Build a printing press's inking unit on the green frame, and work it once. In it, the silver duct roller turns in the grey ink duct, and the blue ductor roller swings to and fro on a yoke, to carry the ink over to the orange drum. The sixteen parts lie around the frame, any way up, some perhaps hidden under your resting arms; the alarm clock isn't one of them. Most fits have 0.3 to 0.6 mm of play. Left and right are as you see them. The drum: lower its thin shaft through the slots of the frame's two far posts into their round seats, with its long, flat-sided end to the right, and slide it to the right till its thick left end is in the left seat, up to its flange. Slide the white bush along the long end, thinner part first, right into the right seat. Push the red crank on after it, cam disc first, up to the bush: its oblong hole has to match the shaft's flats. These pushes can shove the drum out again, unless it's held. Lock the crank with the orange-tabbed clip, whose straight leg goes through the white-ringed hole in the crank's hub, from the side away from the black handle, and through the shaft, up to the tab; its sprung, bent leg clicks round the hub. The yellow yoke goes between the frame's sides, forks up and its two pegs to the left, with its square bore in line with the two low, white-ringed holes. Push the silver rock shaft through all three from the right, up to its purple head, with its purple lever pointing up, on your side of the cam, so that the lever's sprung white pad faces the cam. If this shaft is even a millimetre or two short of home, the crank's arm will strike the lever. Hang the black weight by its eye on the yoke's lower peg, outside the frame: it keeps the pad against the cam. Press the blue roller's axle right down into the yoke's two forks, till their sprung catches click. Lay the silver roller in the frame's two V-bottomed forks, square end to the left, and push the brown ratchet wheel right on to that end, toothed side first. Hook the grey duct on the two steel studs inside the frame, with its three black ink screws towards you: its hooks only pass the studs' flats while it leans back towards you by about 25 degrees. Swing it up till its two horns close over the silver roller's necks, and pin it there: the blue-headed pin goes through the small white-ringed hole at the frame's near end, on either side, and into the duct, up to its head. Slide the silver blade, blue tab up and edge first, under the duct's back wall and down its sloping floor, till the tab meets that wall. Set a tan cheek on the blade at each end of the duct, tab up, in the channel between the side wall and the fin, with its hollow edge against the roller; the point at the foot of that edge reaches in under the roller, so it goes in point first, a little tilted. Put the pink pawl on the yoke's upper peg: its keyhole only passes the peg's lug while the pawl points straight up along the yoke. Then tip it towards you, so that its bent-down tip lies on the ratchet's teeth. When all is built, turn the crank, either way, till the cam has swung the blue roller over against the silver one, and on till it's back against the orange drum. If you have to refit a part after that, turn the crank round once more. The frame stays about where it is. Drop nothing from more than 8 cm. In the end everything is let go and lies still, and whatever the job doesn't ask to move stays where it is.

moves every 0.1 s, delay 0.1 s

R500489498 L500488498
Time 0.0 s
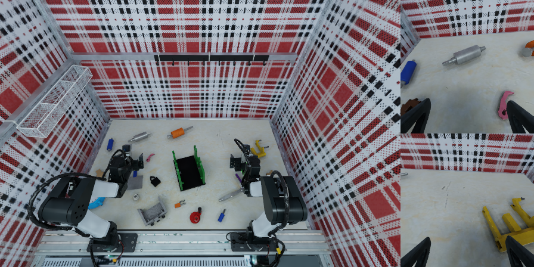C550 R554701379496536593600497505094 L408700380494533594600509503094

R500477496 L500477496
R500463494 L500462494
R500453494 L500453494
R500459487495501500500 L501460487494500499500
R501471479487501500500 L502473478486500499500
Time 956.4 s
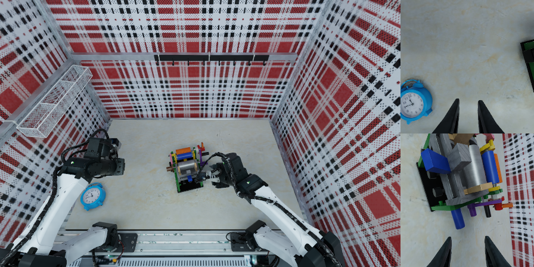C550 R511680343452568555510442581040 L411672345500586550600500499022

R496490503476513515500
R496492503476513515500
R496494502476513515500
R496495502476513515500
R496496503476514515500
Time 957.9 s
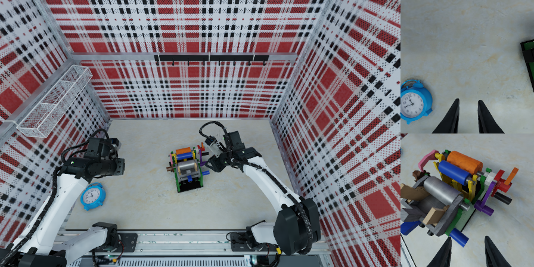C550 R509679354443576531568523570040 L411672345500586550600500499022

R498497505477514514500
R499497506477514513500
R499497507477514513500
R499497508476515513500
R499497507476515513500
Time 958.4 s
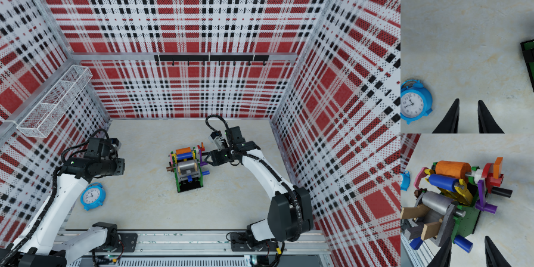C550 R509680358438575525575547547040 L411672345500586550600500499022

R500498507476514513500
R500498507476514513500
R501498508476514513500
R501499508476514513500
R501499508476514513500
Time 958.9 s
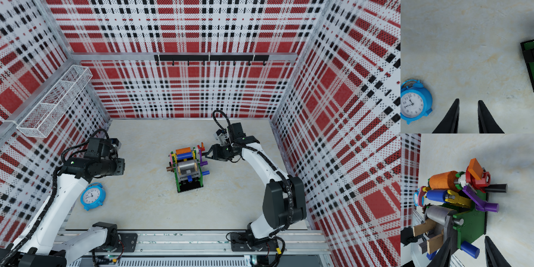C550 R510681362433572519575564517040 L411672345500586550600500499022

R501499508476514513500
R502499509475514513500
R502499509475514513500
R503500509475514513500
R503501508475514513500
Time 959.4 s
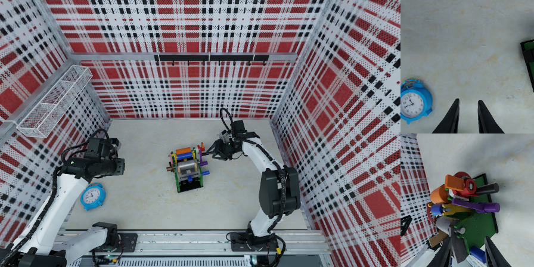C550 R511683367428568514566573485040 L411672345500586550600500499022

R503503509475514513500
R504504510475514513500
R505505511475514513500
R505506511476514513500
R505506511476514513500
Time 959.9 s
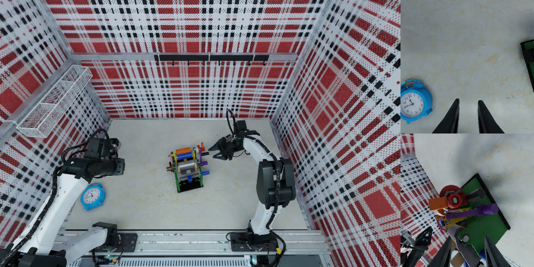C550 R514687371423563510552571453040 L411672345500586550600500499022

R505506512476513513500
R505505513478512513500
R505503513481511512500
R505502510483509510500
R503498507488506509500
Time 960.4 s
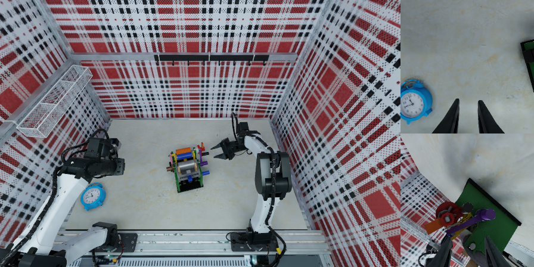C550 R516692375418557508535561429040 L411672345500586550600500499022

R502498507490505508500
R503499505490505508500
R504501507489506508500
R505502508488506508500
R504501507490505507500
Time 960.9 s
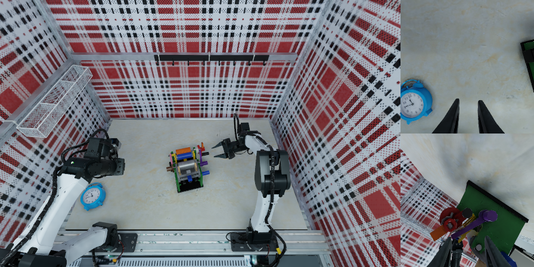C550 R517694377416554508527554420040 L411672345500586550600500499022

R502498505493503506500
R501496503496501505500
R501496502497500505500
R501496502498500505500
R501497502498500504500
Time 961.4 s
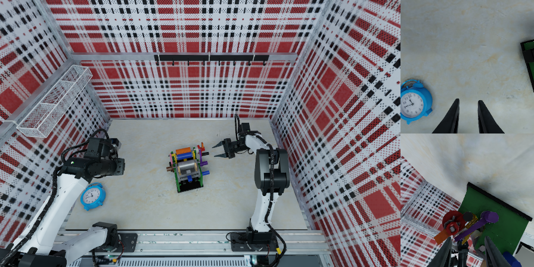C550 R517694378416553509524552418040 L411672345500586550600500499022

R501497501498500504500
R502497501498500504500
R501498501497500504500
R501498501497500504500
R501497501498500504500
R502498501498500504500
R502498501498500504500
R502498500498500504500
R501498500497500504500
R501498500497500504500
R502498500497500504500
R502498500497500504500
R502498500497500504500
R502498500497500504500
R501498500497500504500
R502498500497500504500
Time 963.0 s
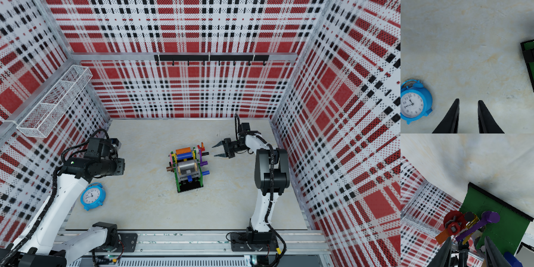C550 R517694378415552509523552418040 L411672345500586550600500499022

R501498500498500503500
R501498500498499503500
R501498499498499503500
R501498499498499503500
R501498499498499502500
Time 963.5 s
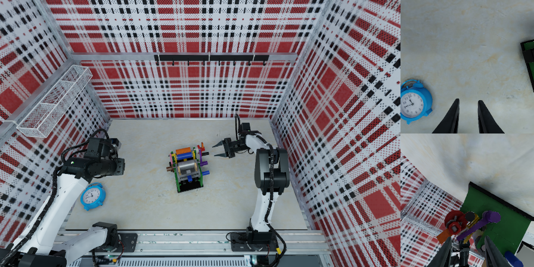C550 R517694378415551509522552417040 L411672345500586550600500499022

hold
R491505500
R483511501499500503500
R483513500498500503500
R480515499498500502500
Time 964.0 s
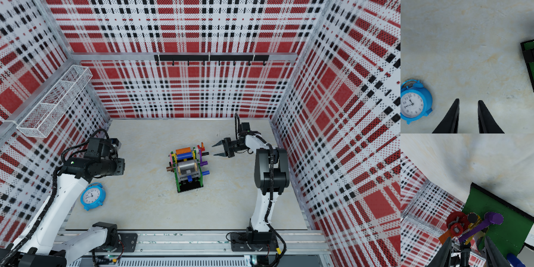C550 R515695379414551510521552417040 L411672345500586550600500499022

R482512501
R483512502
R486512501
R490511501
R492512500
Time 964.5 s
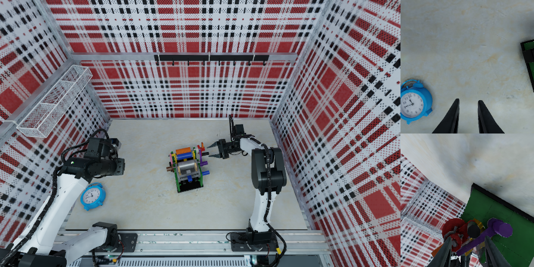C550 R509697380413549510520553417040 L411672345500586550600500499022

R492512499
R491513498
R490513498
R492513499
R495511499
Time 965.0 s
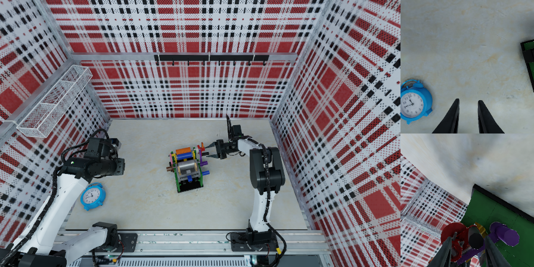C550 R507699380413548510520553417040 L411672345500586550600500499022

R497510498
R498510498
R499510497
R498510497
R498510496
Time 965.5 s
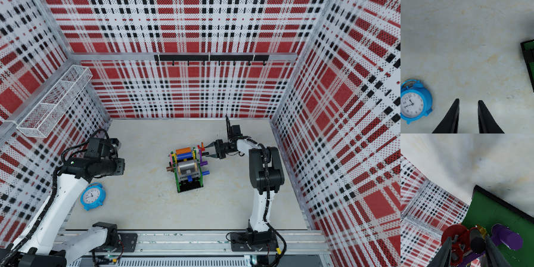C550 R506699381413548511519553417040 L411672345500586550600500499022

R499510496
R499510496
R498509496
R498509497
R499509497
R499509497
R498509497
R498509496
R498509496
R498509497
R499509497
R499509497
R499509497
R498509497
R498509496
R498508497
R499507497
R499506497
R499506497
R499506497498500500495
R499506497498500500495
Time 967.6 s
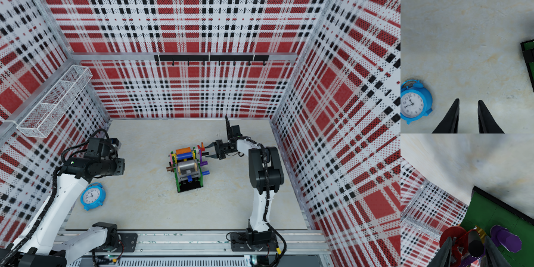C550 R506700381413549510520552417039 L411672345500586550600500499022

R499506497498500500490
R499505498499499500490
R499505498499499500490
R499505498499499499490
R499504498499499500490
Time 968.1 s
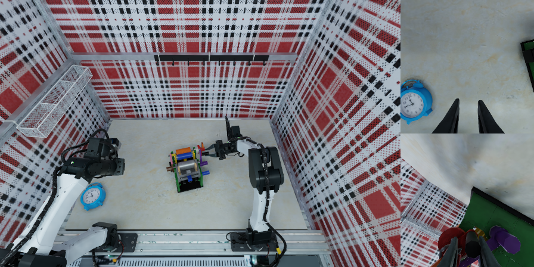C550 R506701380413549510519552417021 L411672345500586550600500499022

R499503498499499500490
R499502498500499500491
R499502498500499500495
R499502498500499500495
R499502498500499500495
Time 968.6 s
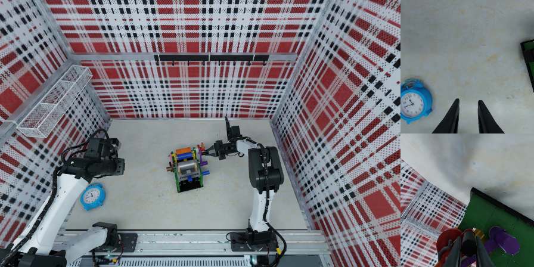C550 R506701380413549510519551416016 L411672345500586550600500499022

R499502498500499500505
R499502498
R499502498
R499502498
R499502498
R499502498
R499502498
R499502498
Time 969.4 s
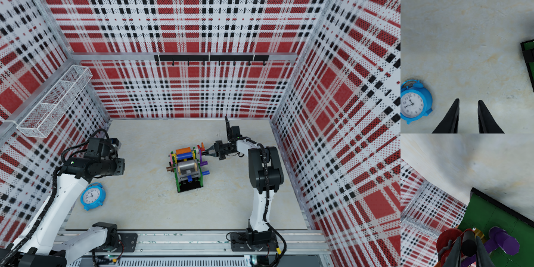C550 R506701380413549510520552417016 L411672345500586550600500499022

R499502498
R500502498
R500502498
R499502498
R499502498
R500501498
R500501498
R500501499
R500502498
R500502498
R500502498
R499501498
R500501498
R499501498
R499502498
R500502498
R501499494
R502496490
R503493487
R504489485
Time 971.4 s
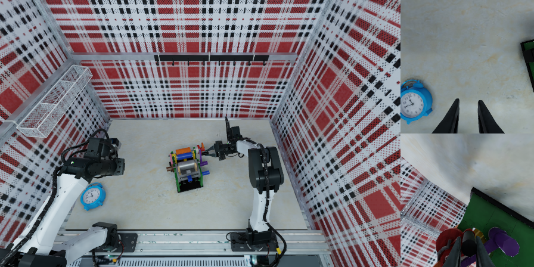C550 R506701379413548510520553418017 L411672345500586550600500499022

R504485485
R504481486
R503478488
R502475490
R501472493
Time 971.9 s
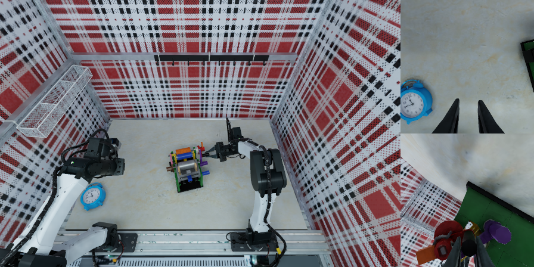C550 R507699376414550509520551416017 L411672345500586550600500499022

R501469496
R500466500
R499463503
R498462506503500501500
R497460511505500502500
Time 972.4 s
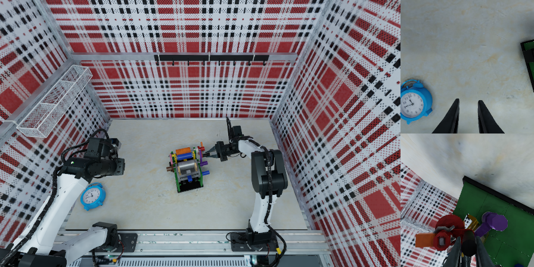C550 R507696374415552506521546413017 L411672345500586550600500499022

R496460516506500502500
R494460521508500503500
R494462524510500504500
R493465528512500505500
R493467529512500505500
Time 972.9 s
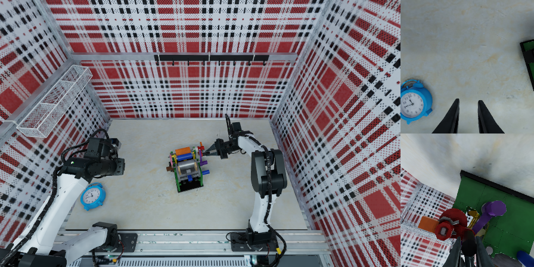C550 R507692374416554503522540411016 L411672345500586550600500499022

R494469529513500505500
R495469527514501505500
R496469525514501506500
R496470524514501506500
R496470524514501506500
